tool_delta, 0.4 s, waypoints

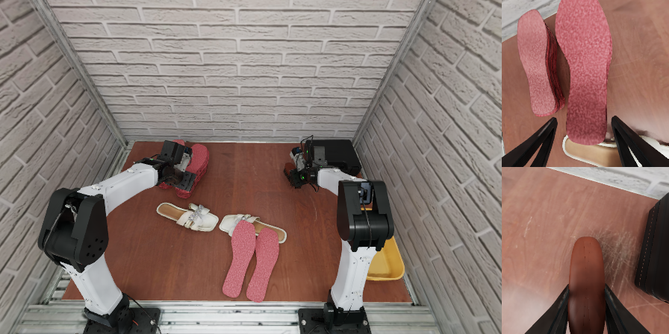R 197 751 562, -23 79 58, 93 0 37, 43. L -263 702 507, -4 86 51, 94 21 -28, 74. Camera 802, 1 78 63, 100 -1 0

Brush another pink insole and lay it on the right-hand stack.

R500500500500500500486 L488522457498502499501
